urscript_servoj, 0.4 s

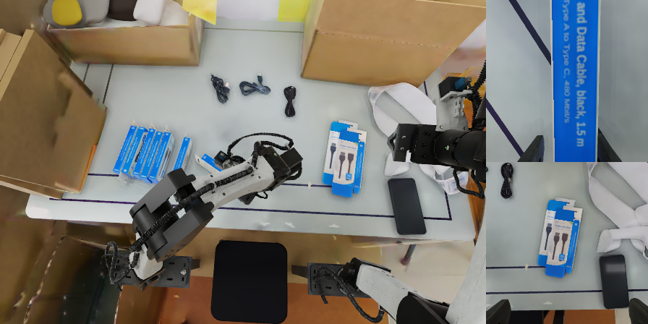R joints -13 77 98 -84 -6 -11, 277 -314 315, 46 -1 -89, -2 -100 0, 94. L joints -52 117 81 -65 -18 -110, 242 37 38, 13 34 -93, 83 -55 -8, 41. Camera 45 20 817, 33 1 -94, 5 -100 0
servoj([-0.2345, 1.3499, 1.7143, -1.4595, -0.1018, -0.1891]) # right
rq_move(0) # right
servoj([-0.9082, 2.0459, 1.4095, -1.1293, -0.3133, -1.9210]) # left
rq_move(144) # left

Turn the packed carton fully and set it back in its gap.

servoj([-0.9009, 2.0456, 1.4037, -1.1164, -0.3046, -1.9117]) # left
rq_move(142) # left
